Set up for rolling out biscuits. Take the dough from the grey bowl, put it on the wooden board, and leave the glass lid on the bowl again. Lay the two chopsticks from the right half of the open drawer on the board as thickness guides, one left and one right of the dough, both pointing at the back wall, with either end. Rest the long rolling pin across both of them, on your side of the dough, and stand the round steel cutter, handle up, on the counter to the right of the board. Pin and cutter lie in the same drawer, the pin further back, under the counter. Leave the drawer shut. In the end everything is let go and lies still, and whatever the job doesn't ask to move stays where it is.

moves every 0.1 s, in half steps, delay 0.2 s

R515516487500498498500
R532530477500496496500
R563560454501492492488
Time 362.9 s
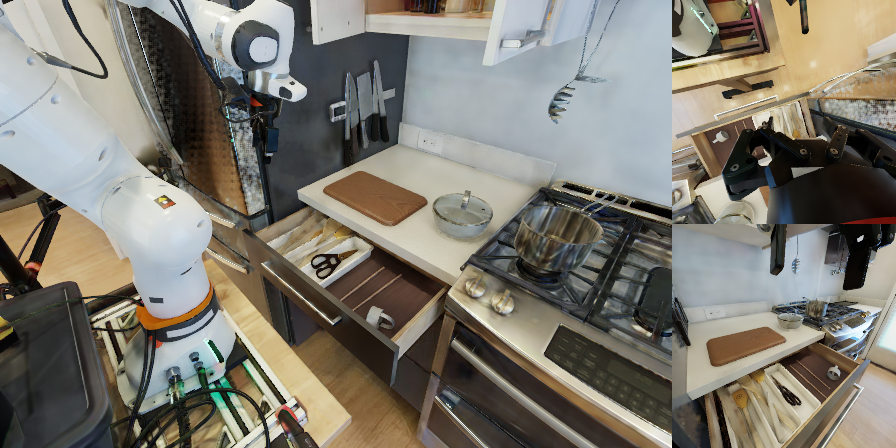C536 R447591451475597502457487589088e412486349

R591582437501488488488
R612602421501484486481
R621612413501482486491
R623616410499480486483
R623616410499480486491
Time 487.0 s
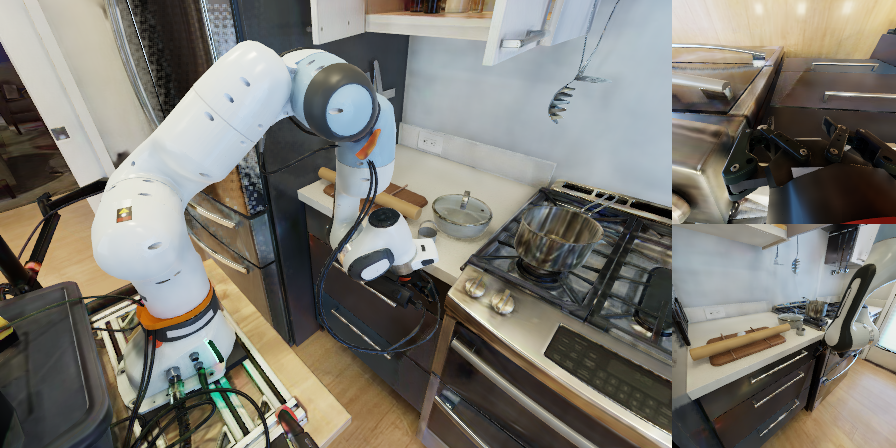C536 R554685414535592517434512574088e493533384

R454492475495498512500
R458492478495498510500
R466494483495498508500
R477496488
R487500493
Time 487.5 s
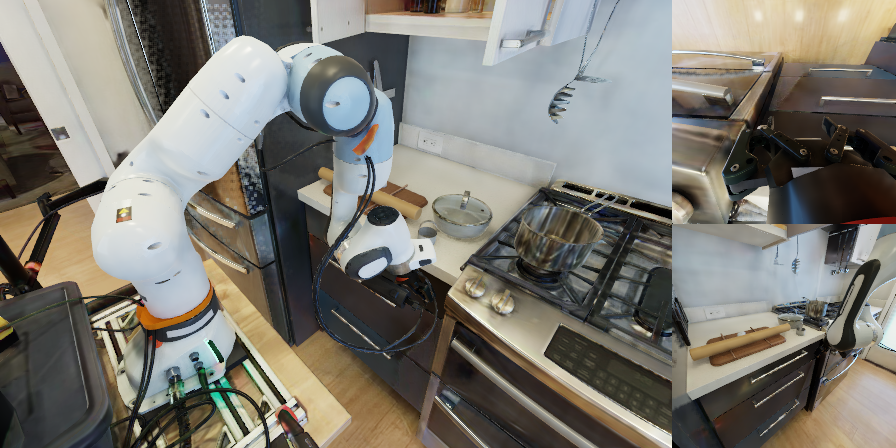C536 R550685412532594515433511574088e492531384

R496504498
R502506500
R506506501
R506506501
R506506501
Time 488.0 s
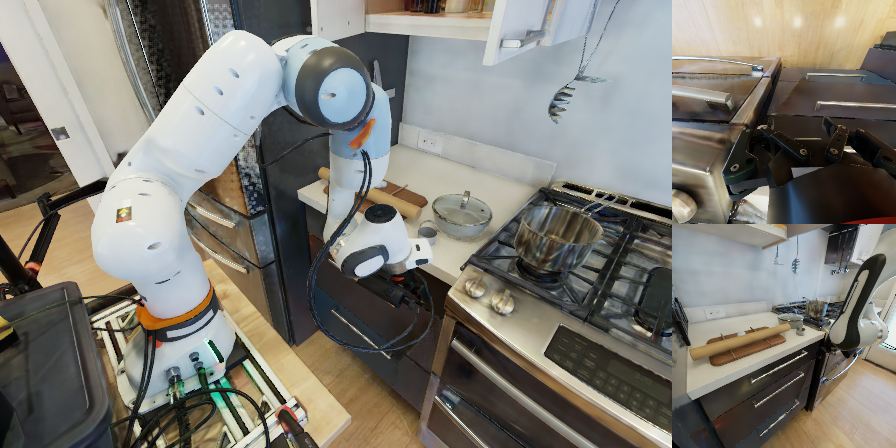C536 R547684411530594514433510573088e491528383

R506506503
R506506503
R506506505
R506506505
R506506505
R506506505
R504504502
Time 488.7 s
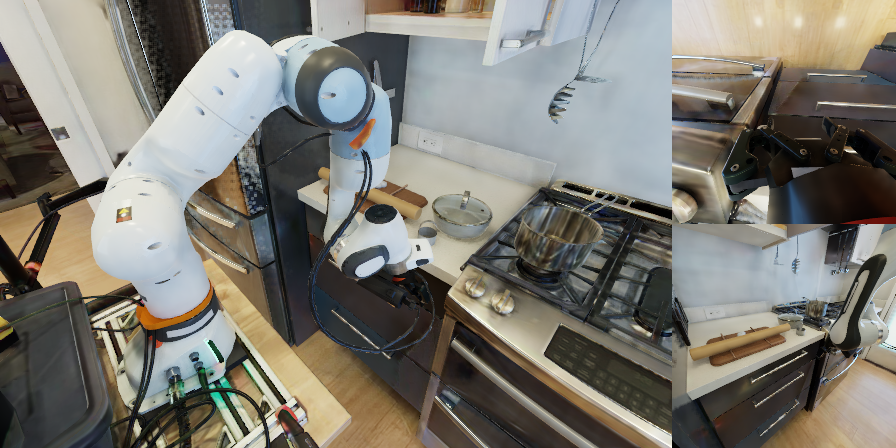C536 R547684411530594514432510573088e491528383

hold
hold
hold
hold
hold
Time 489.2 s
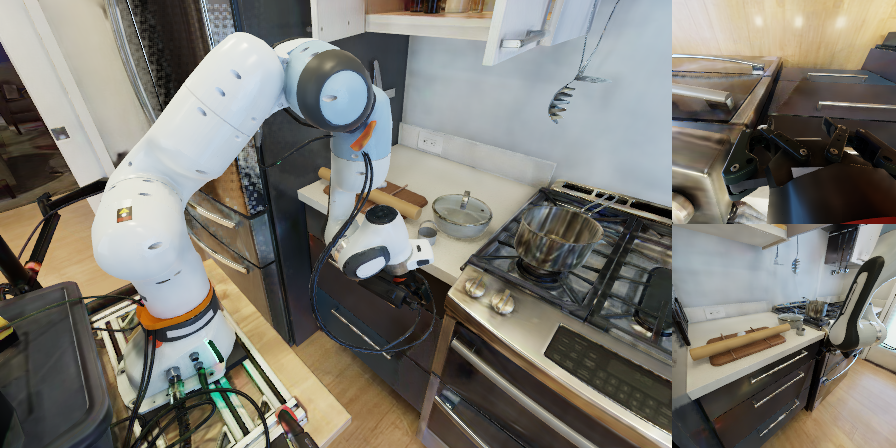C536 R548685411530594514432511573088e491529384

hold
hold
hold
hold
hold
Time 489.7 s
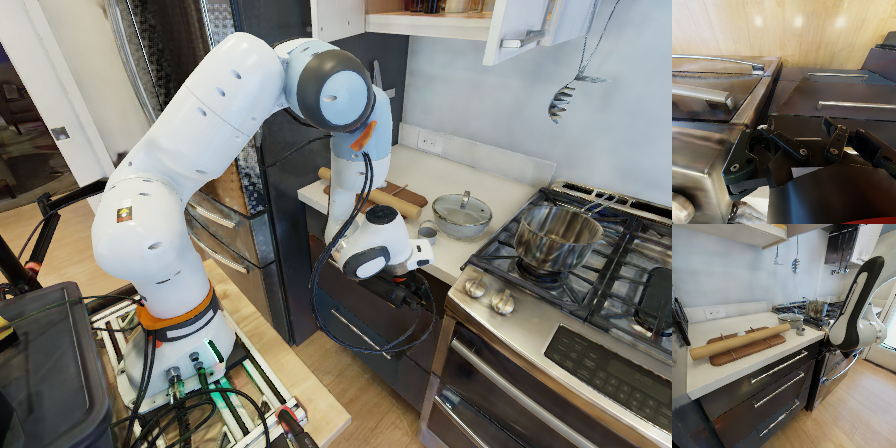C536 R548685411530594514433510573088e491529384

hold
hold
hold
hold
hold
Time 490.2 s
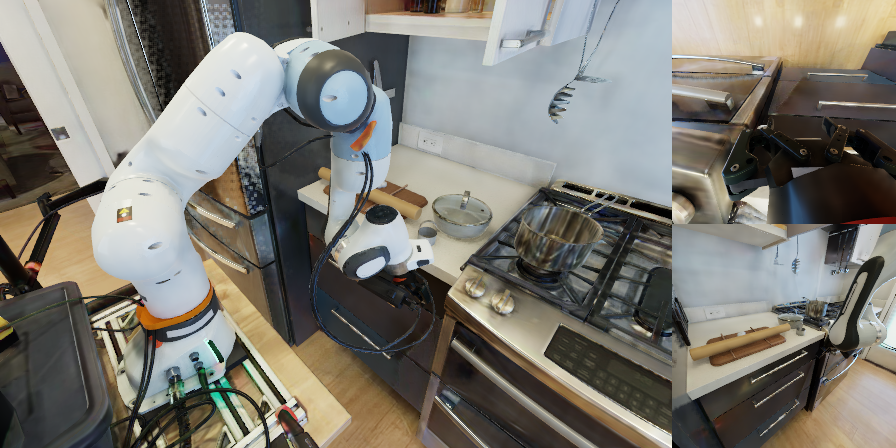C536 R548685411530594514433510573088e491529384

done
